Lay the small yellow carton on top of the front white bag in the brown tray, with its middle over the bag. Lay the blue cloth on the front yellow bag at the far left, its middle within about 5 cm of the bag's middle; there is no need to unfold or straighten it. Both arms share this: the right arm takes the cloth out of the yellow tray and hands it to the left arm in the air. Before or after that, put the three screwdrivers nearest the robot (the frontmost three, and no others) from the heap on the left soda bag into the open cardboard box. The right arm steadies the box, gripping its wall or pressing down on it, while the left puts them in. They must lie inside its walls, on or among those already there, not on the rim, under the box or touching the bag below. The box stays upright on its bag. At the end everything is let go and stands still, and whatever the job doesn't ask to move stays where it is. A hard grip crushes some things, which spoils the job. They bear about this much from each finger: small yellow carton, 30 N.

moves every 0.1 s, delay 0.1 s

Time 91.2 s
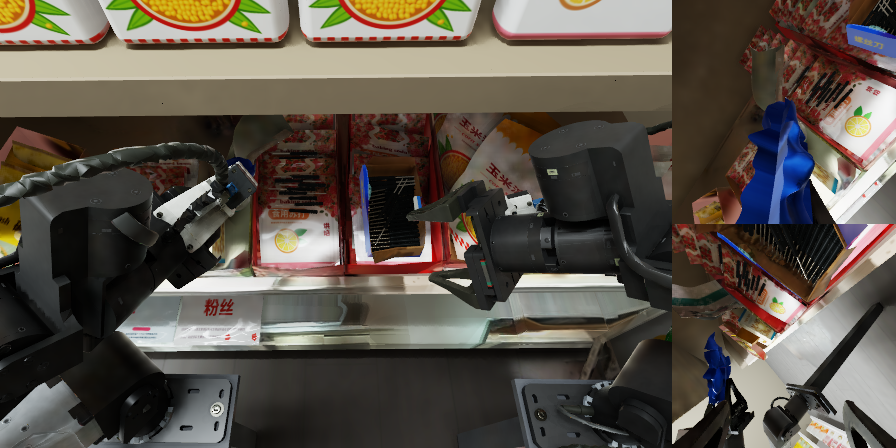C558 R527607307431565532536569437080 L460598318517549586560564452026

R497486506505500504500 L496514486489515496500
R496486507506500504500 L499514487489517494500
R496486506505500504500 L486513491490511492500
R496486506505500504500 L501511491492516492500
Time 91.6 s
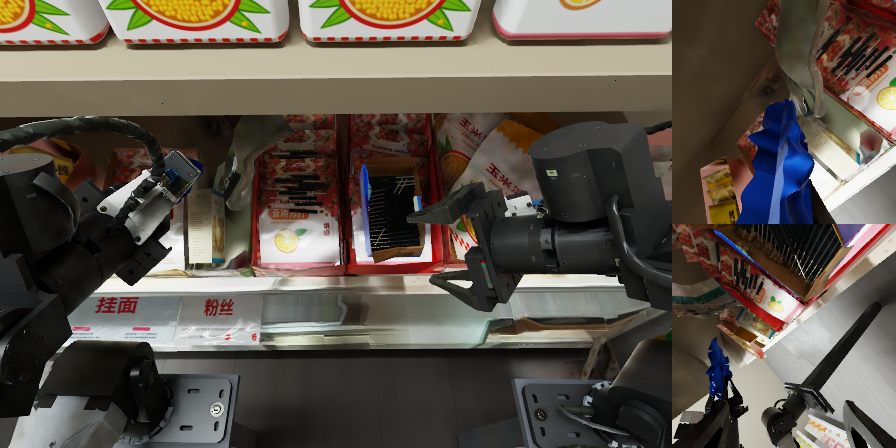C558 R527607307431565531536569437080 L445599319506553584566561457026

R497488506504500504500 L509509493495519489500
R497491505503500503500 L507506495498518487500
R498493503 L493503497499512485500
R498495501 L503501498500513486500
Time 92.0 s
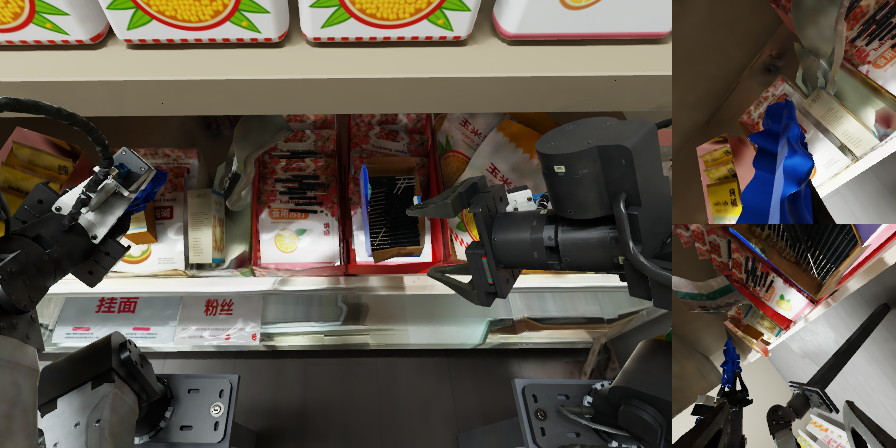C558 R527604308429562533535572440080 L434602318504559581571556456026

R499497501 L505499500504514485500
R499497501 L503496501507512483500
R499497501 L490496501508506481500
L499496503507507482500
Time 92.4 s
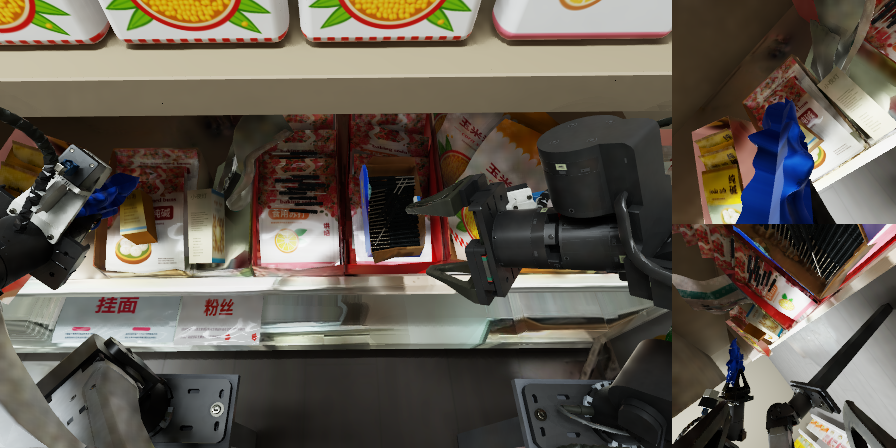C558 R526604308429561534534573440080 L423604317505561579576549458026

L500493505510507483500
L494489507511505483500
L483488507512501482500
L492490507512502484500
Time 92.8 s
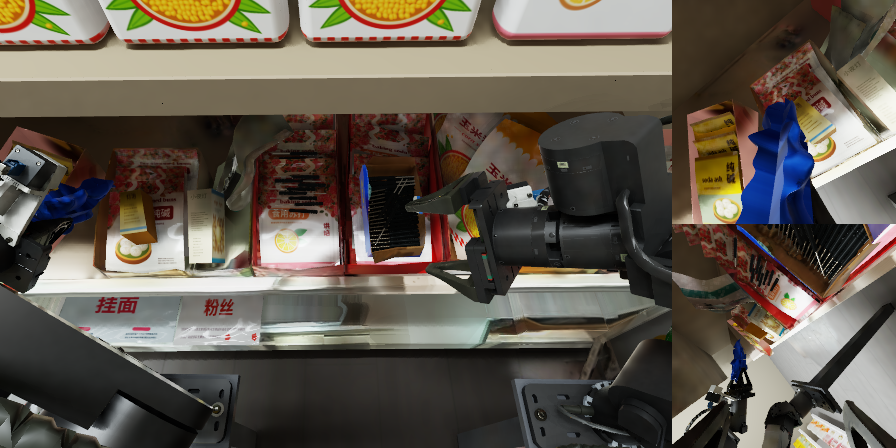C558 R526603308428561534534573440080 L413605317507560579583541462026

L493491508512502483500
L491489508513501483500
L481490509513500480500
L491491508513501483500
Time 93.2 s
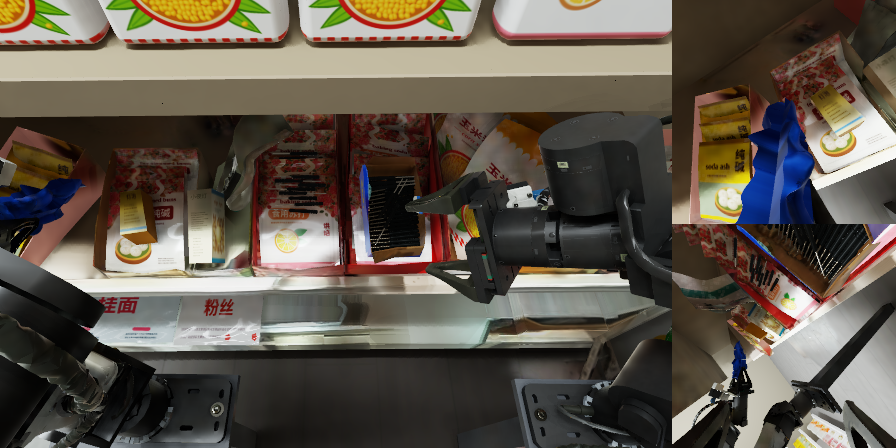C558 R526603308428561534534573440080 L401607317507558581589533469026

L492490509514502483500
L490490509515502482500
L481493509515501480500
L491492508514502482500
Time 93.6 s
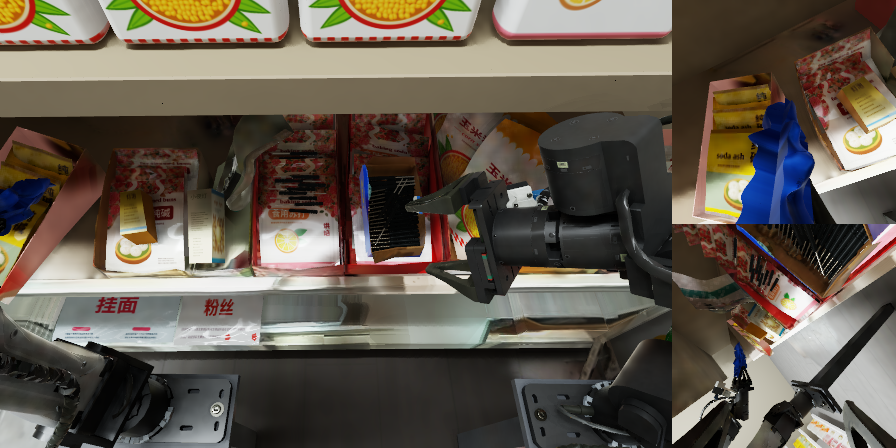C558 R526603308429561534534573440080 L390608318507556583593527474026

L492491509515502482500
L490490510516501481500
L482492510516500478500
L492492508515500479500
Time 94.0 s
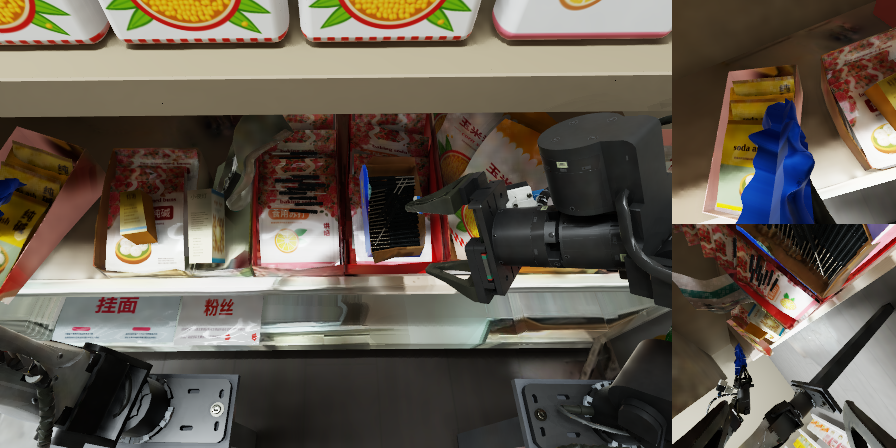C558 R526603308429561534534573440080 L378610318507552585595523478026

L492492509515500479500
L491491509516499477500
L486493510516498476500
L493494508515499477500
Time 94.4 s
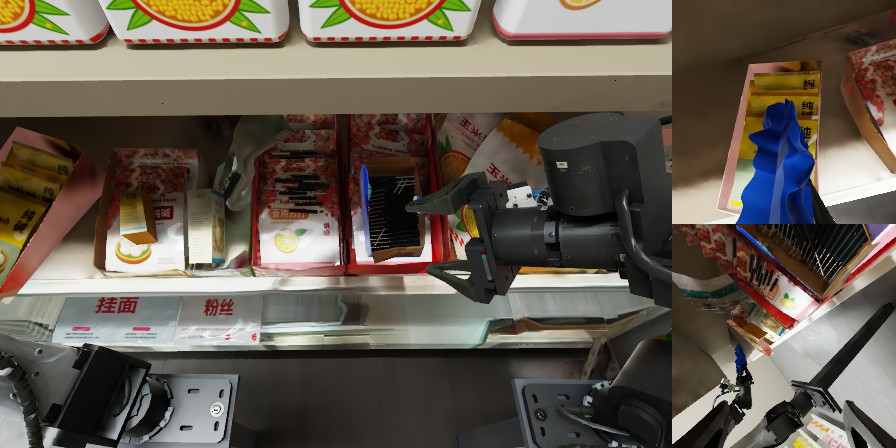C558 R526603308429561534534573440080 L366612319507549587597517482026

L504498510514500479500
L511500513513501481500
L514502514513502482500
L514502515513502484500
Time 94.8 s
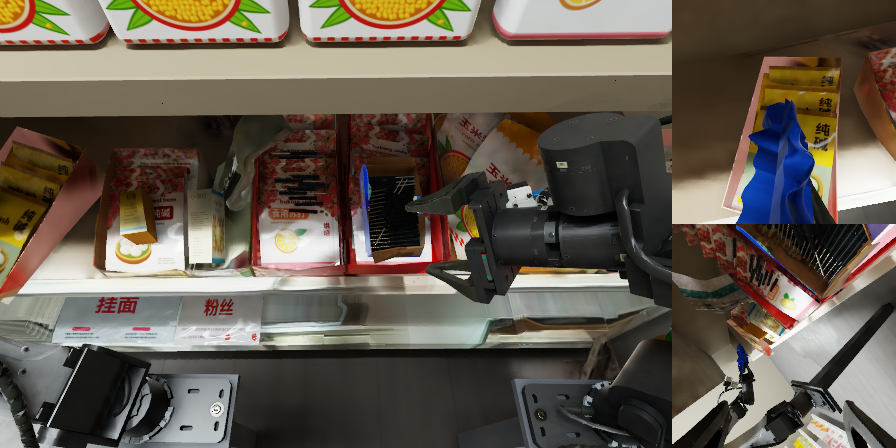C558 R526603308429561534534573440080 L360616320507546588598511486026

L515499514513502485500
L516497514513503486500
L518497514513503486500
L518499513512504486500
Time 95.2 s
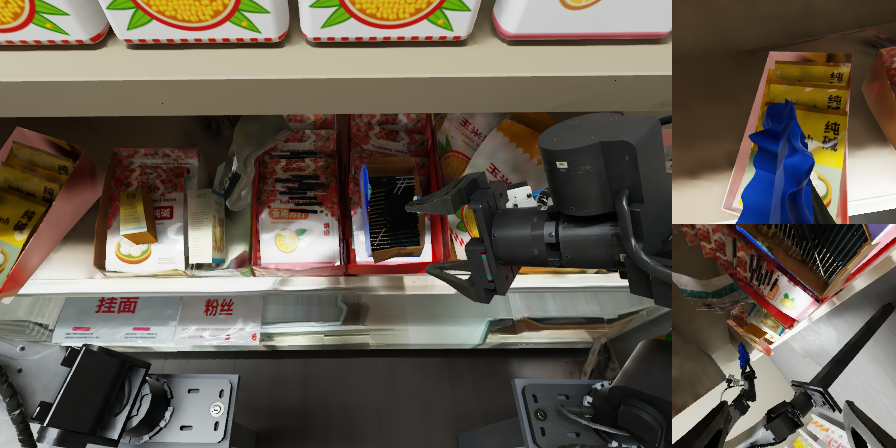C558 R526603308429561534534573440080 L357619321506545589599510488026

L518499513512504486500
L519498512512504485500
L520494512512504486500
L521491511512504486500
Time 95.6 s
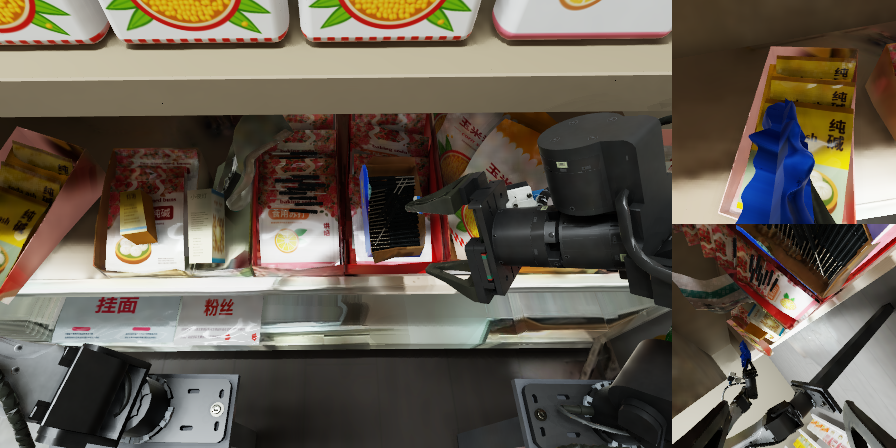C558 R526603308429561534534573440080 L357622322506545589599509488026

L521489510512504487500
L522489510512504486500
L522489510512504486500
L522489509512504486500
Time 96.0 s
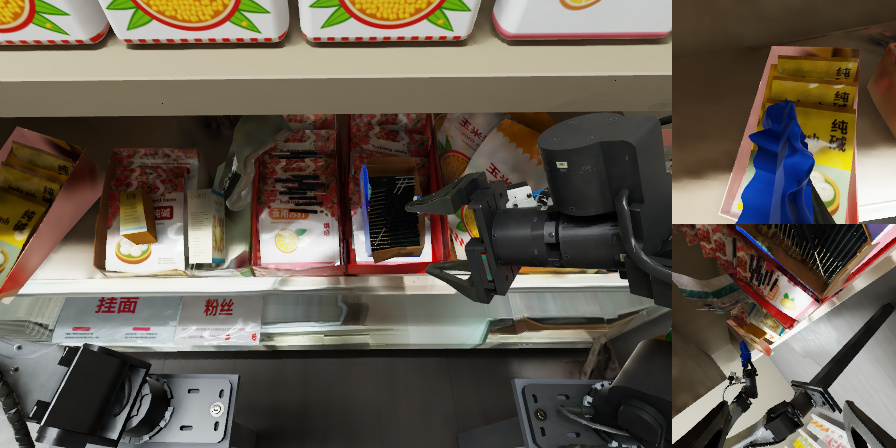C558 R526603308429561534534573440080 L356622322506545589599509488026

L521490508511504487500
L519491506509503488500
L514490505508502491500
L510491503507501494500
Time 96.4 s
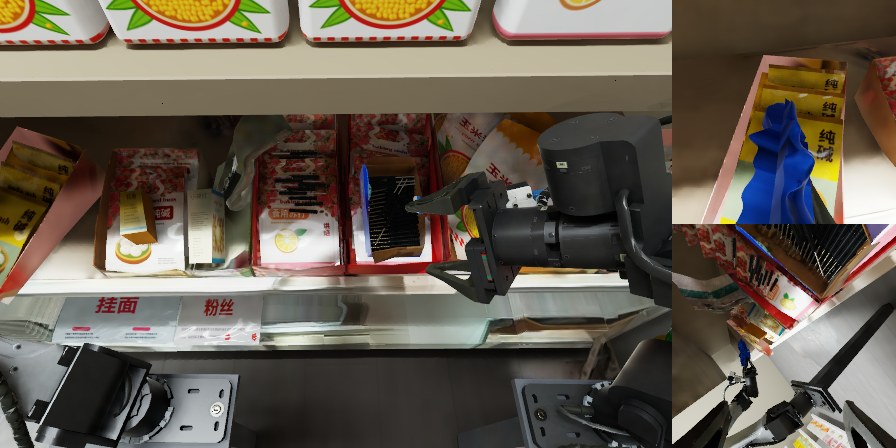C558 R526603308429561534534573440080 L360622324512540591599502486026

L507493502505501496500
L505496501503501498500
L503499500
hold
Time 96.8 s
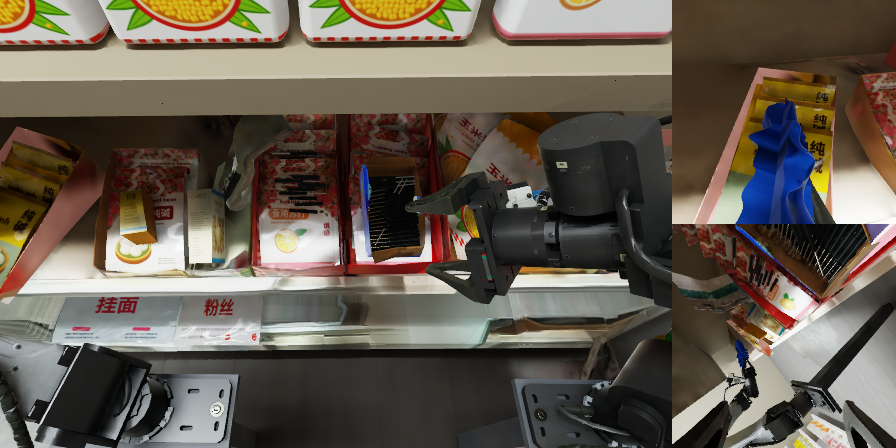C558 R526603308429561534534573440080 L361619324514535593599498485026

hold
hold
hold
hold
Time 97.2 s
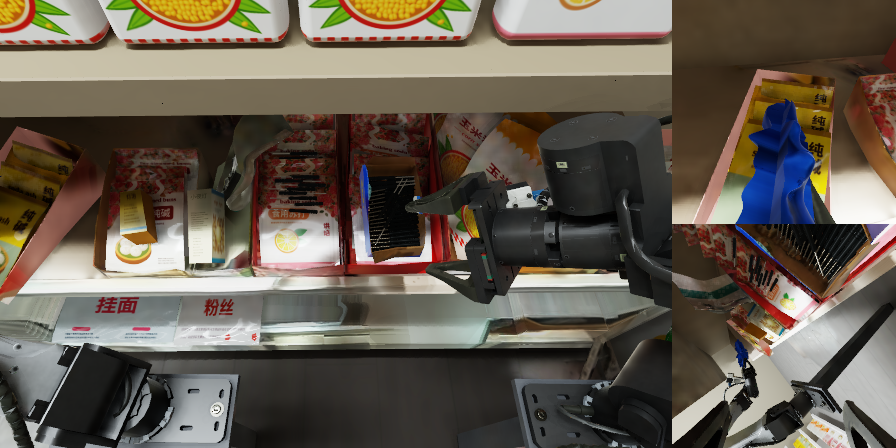C558 R526603308429561534534573440080 L362619325515534593599498485026

hold
L500515502505500499500
L500526504510500498500
L500526505511500498500
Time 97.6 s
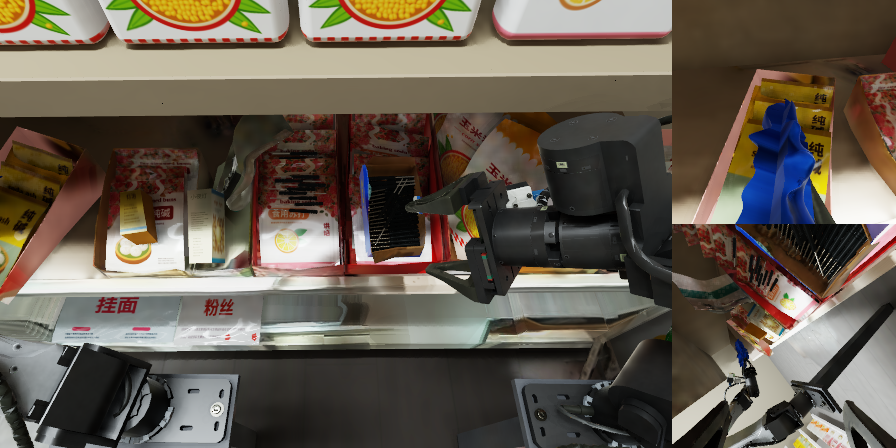C558 R526603308429561534534573440080 L362621325515532593599498485026

L498522505509499500500
L494512505508499504500
L492509504508499504500
L492508503506500503500
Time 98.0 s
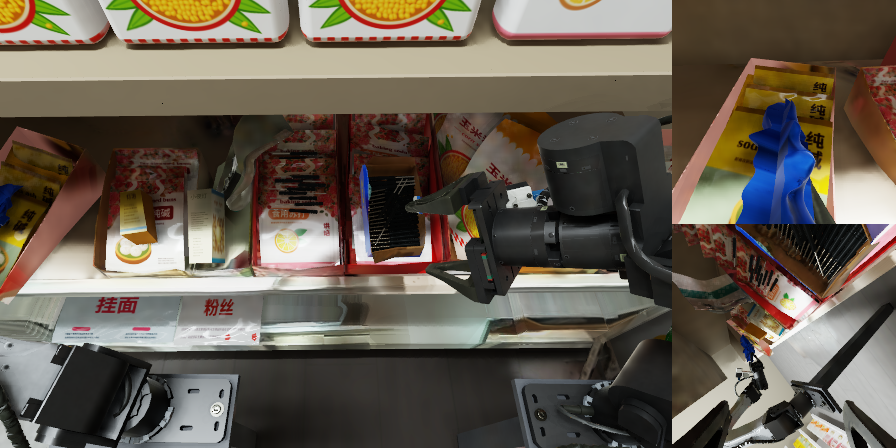C558 R526603308429561534534573440080 L364630326515525596599496485026

L494508502504500502500
L495508502
L494509501
L495511501
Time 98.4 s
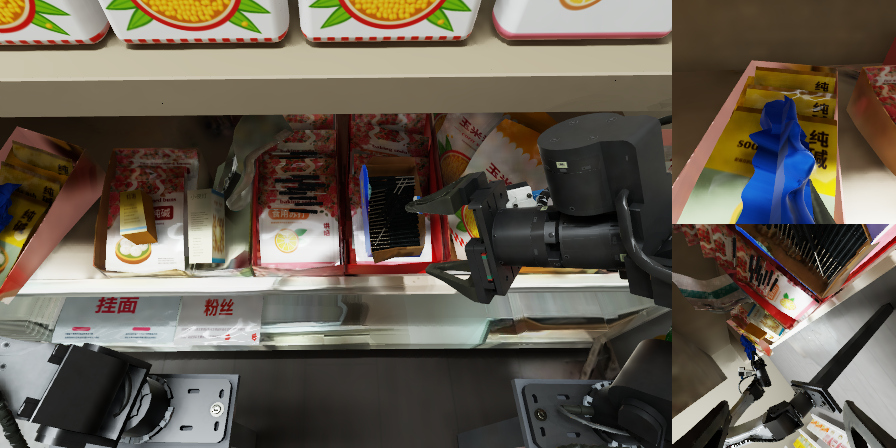C558 R526603308429561534534573440080 L363633326516520597599497484026

L495512500
L495513500497499502500
L495513500497499501500
L495511500496499501500
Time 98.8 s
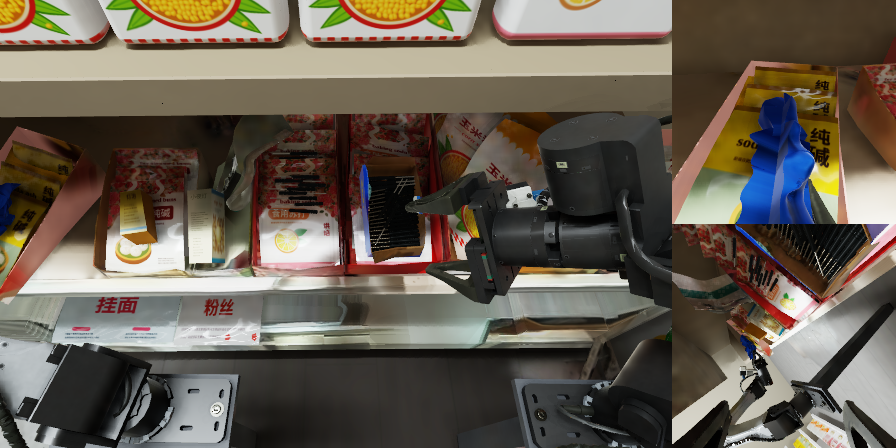C558 R526603308429561534534573440080 L363634326516517597599498484026

L495510500496498501500
L495509499495498502500
L495509499495498501500
L495509499495499501500
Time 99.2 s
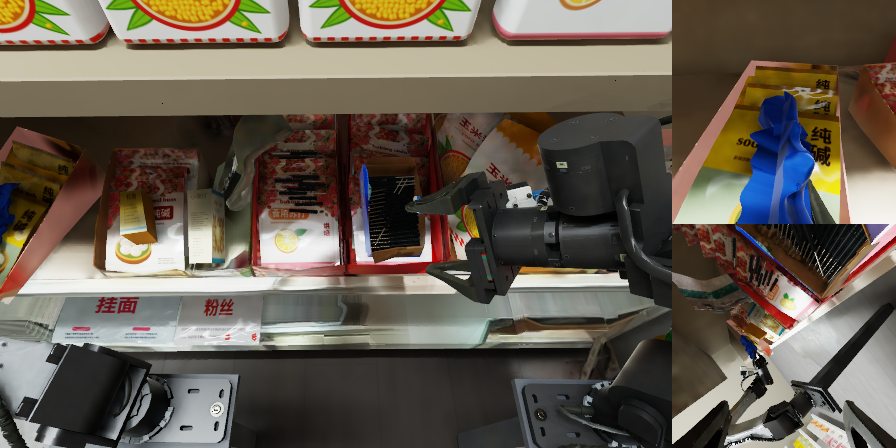C558 R526603308429561534534573440080 L363635326516517597599499484026

L496509499495499501500
L496508499495499501500
L497507500496499501500
L497505500497499501500
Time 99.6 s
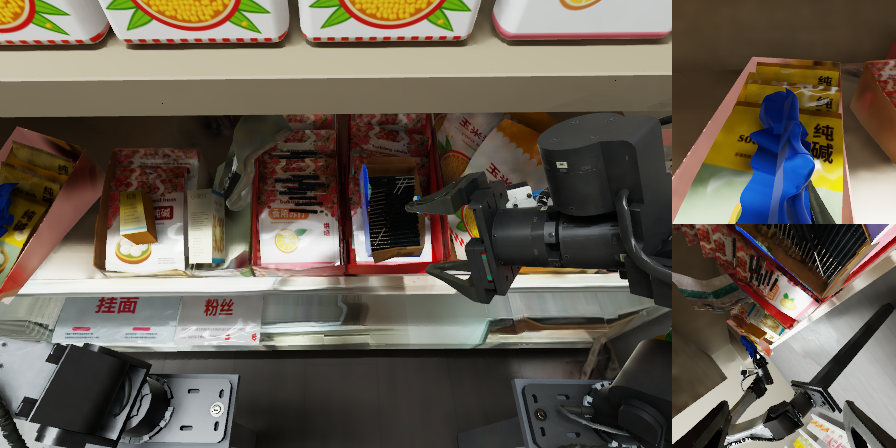C558 R526603308429561534534573440080 L363636326515519597599499485026

L498504500
L498503499
hold
hold
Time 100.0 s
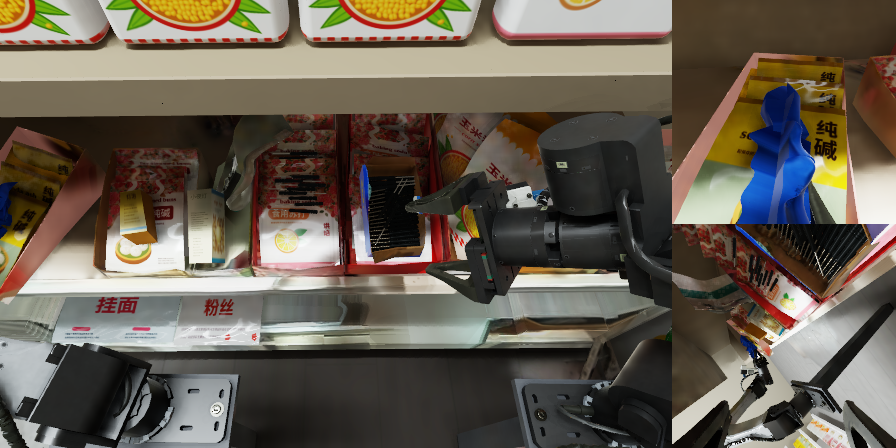C558 R526603308429561534534573440080 L362636326515520597599499485026

hold
hold
L500500500500500500540
L500500500500500500540
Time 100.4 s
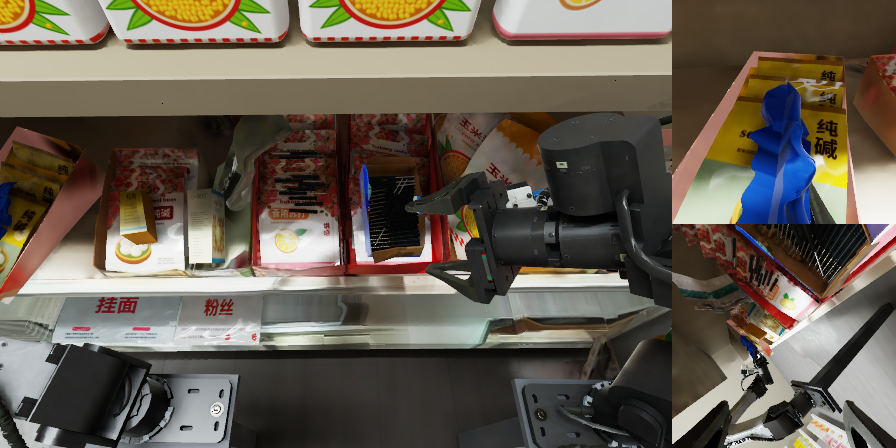C558 R526603308429561534534573440080 L362637326514522597599499486035

L501495501502501499529
L501490502504501500508
L501490502504501500500
L502490501504501500500
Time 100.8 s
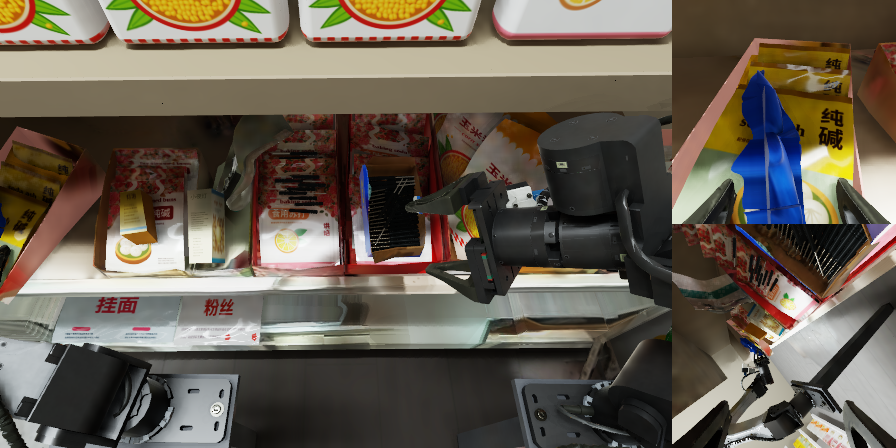C558 R526603308429561534534573440080 L362639326514525596599499486072

L502491501504501500500
L502491501504501500500
L500478491498501500500
L498465481492501501500
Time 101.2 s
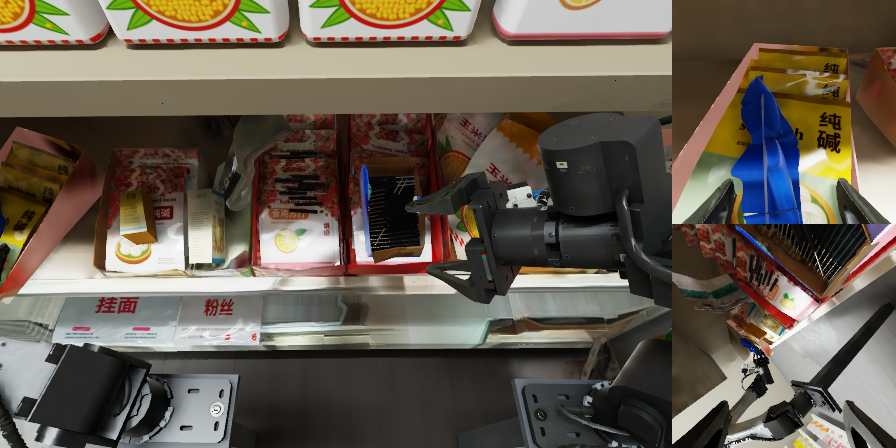C558 R526603308429561534534573440080 L362638326515523596599498486072

L495451471485501503500
L495447462479500505500
L501451457474500503500
L507459456470501500500
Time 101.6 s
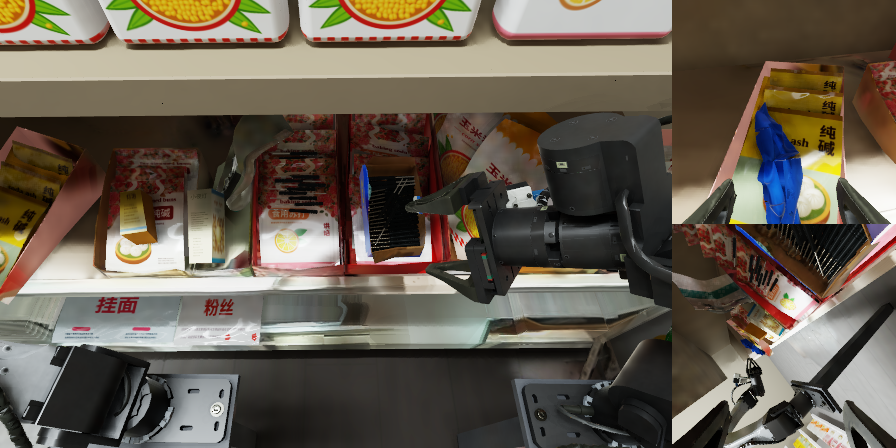C558 R526603308429561534534573440080 L357622319512532594599503486072

L511478467476502497500
L513494479483502495500
L514506487489502494500
L510508491492501496500
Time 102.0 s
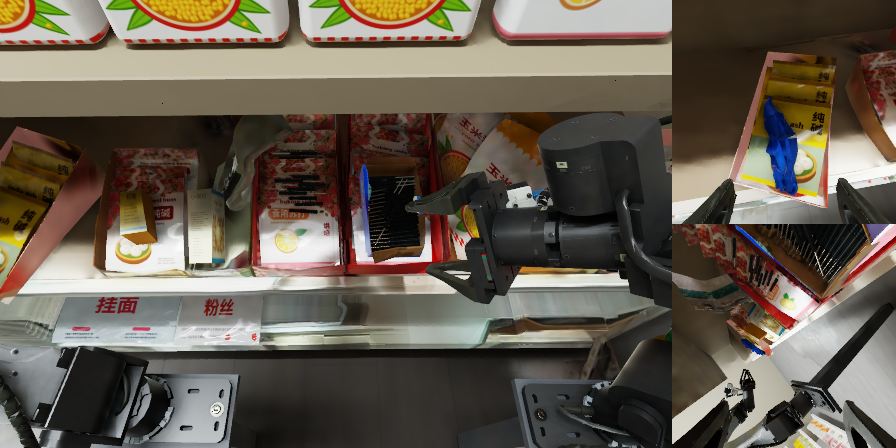C558 R526603308429561534534573440080 L357612311511548587599502486072

L506506493494501498500
L504505494494501499500
L503504495496501499500
L501502496
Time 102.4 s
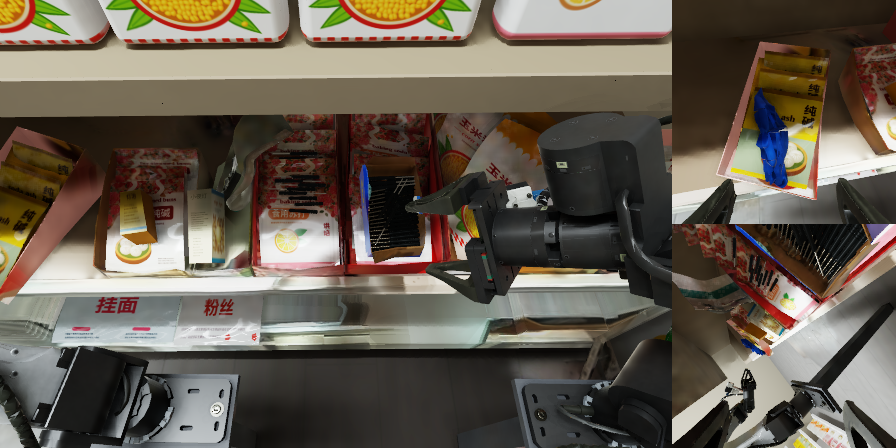C558 R526603308429561534534573440080 L359614310514552584599499485072

L500500497
L498499499
L498499500
L498498501
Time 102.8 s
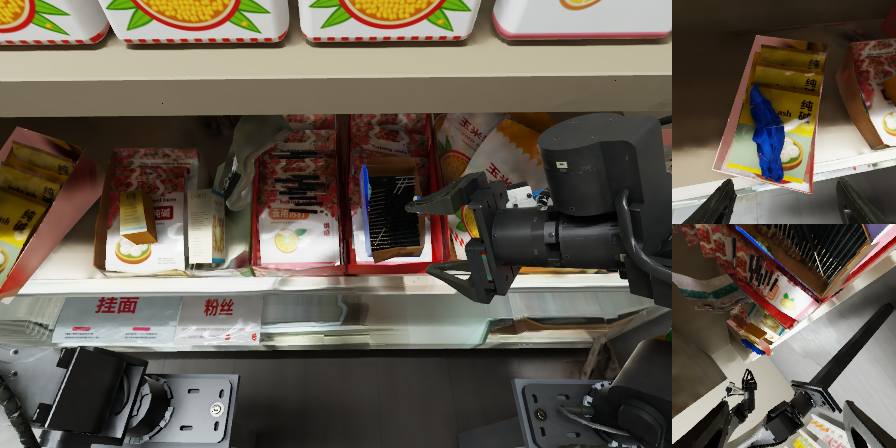C558 R526603308429561534534573440080 L360614309514553583599498484072

L498499501
hold
hold
hold
hold
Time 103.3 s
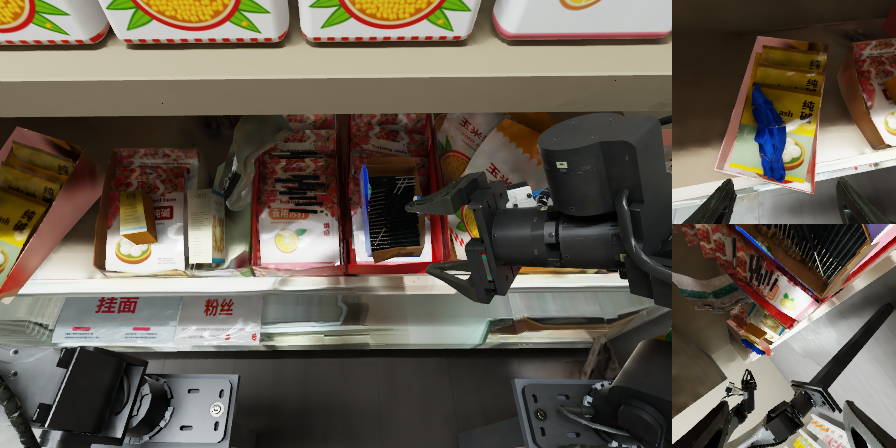C558 R526603308429561534534573440080 L360614309514553583599499484072

hold
hold
hold
hold
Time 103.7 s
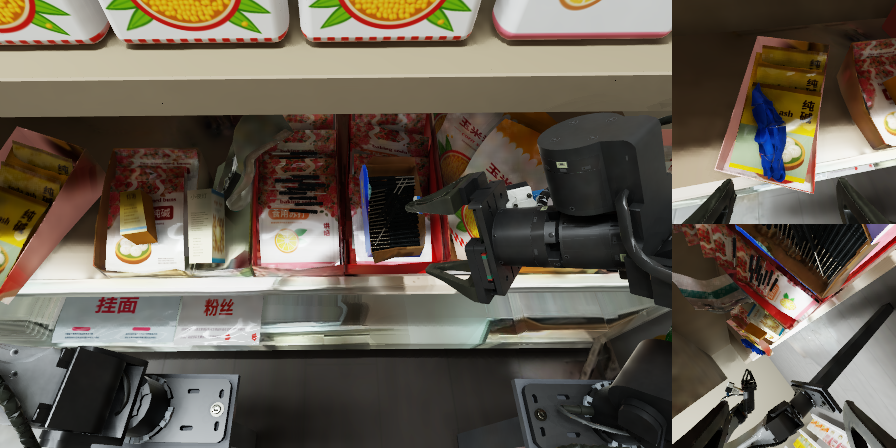C558 R526603308429561534534573440080 L360614309514553583599499484072

hold
hold
hold
hold
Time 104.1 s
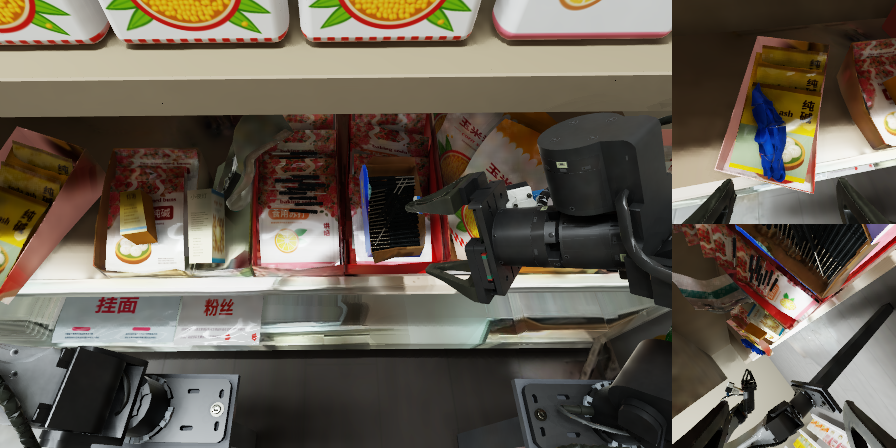C558 R526603308429561534534573440080 L360614309514553583599499484072

hold
hold
hold
hold
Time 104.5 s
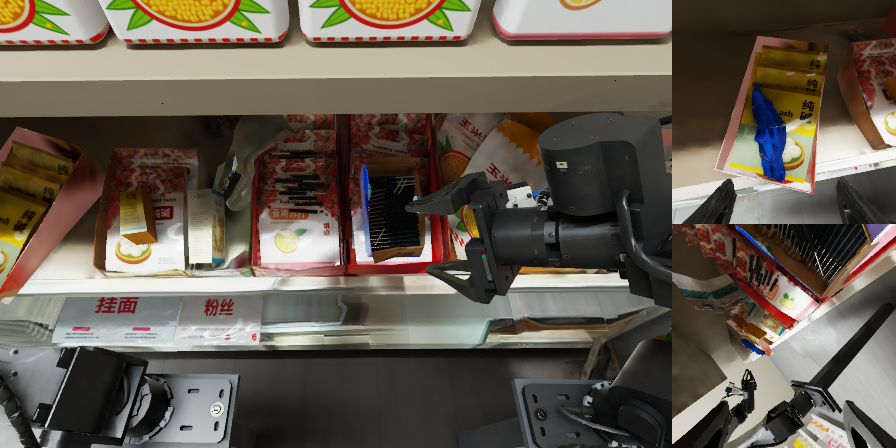C558 R526603308429561534534573440080 L360614309514553583599499484072

done
